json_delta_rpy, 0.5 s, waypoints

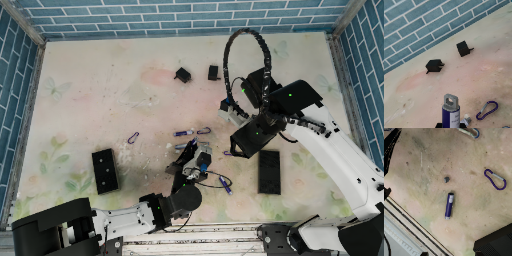R 231 -131 174, -13 33 -93, 58 -74 -34, 35. L 255 -7 128, 96 -21 -17, -27 -87 -41, 12. Camera 52 -13 828, 35 0 -94, -3 -100 -2

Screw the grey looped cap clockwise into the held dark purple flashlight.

{"right": {"position": {"x": -45.9, "y": -5.0, "z": -74.6}, "rotation": {"roll": -9.2, "pitch": -15.5, "yaw": -8.5}, "grip": 0.43}, "left": {"position": {"x": 48.3, "y": 6.8, "z": -34.2}, "rotation": {"roll": 11.6, "pitch": 28.7, "yaw": -19.1}, "grip": 0.00}}
